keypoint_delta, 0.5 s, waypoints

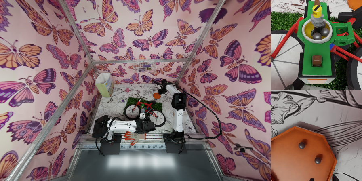R 313 828 633, -9 96 27, 94 -1 34, 19. L 50 721 283, 9 56 82, 99 1 -11, 58. Camera 883, -1 77 64, 100 2 0

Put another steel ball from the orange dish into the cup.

R493537508495501492503502496 L499513515509503496500504500
